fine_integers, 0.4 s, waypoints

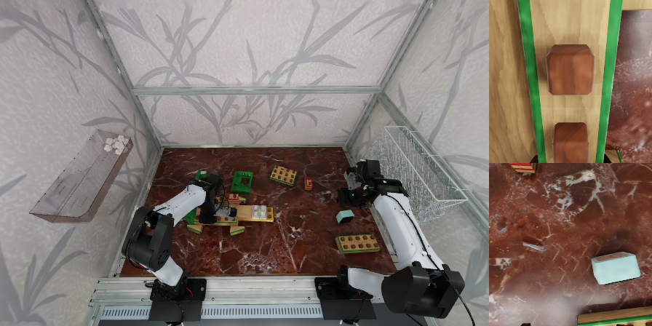R 267 -336 189, 35 -4 -93, -9 -100 0, 52. L 255 204 61, 0 0 -100, -100 5 0, 31. Camera -116 56 886, 64 0 -77, -1 -100 -1
26728,-33629,18872,30667,-1368,5650,5207,25531,20351,6116,-21704,22710,-95,3111

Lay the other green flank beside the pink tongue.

32100,-32167,16592,30746,-2210,5164,5168,25605,20234,6024,-21686,22669,-429,4617
